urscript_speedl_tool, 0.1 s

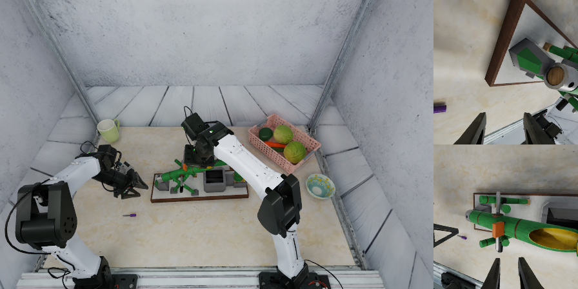R -88 669 480, -35 90 26, 94 33 9, 20. L -298 788 435, 57 82 6, 74 -54 40, 43. Camera 881, 0 76 65, 100 0 0

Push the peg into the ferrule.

speedl(in_tool([0.000, 0.000, 0.000, 0.00, 0.00, 0.00]), a=5) # right
rq_move(200) # right
speedl(in_tool([-0.023, -0.019, -0.005, 0.28, -0.04, 0.65]), a=5) # left
rq_move(138) # left
